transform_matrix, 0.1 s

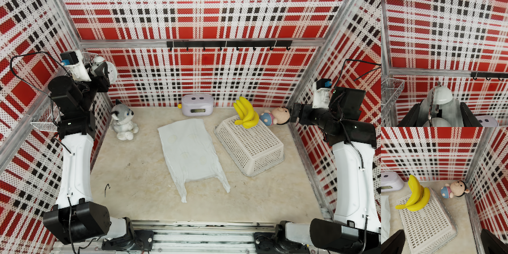R 374 -366 395, 83 -6 -55, -7 -100 1, 94. L 447 372 530, 98 -7 16, -8 -99 8, 52. Camera -104 40 893, 62 2 -78, 2 -100 -1
right matrix: 0.550 -0.071 0.832 0.374 -0.032 -0.997 -0.064 -0.366 0.835 0.008 -0.551 0.395; gripper: 0.094
left matrix: -0.156 -0.082 0.984 0.447 0.096 -0.993 -0.068 0.372 0.983 0.084 0.163 0.530; gripper: 0.052

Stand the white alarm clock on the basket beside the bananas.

right matrix: 0.553 -0.071 0.830 0.374 -0.032 -0.997 -0.064 -0.366 0.833 0.009 -0.553 0.395; gripper: 0.095
left matrix: -0.105 -0.107 0.989 0.449 0.090 -0.991 -0.098 0.346 0.990 0.079 0.114 0.511; gripper: 0.011
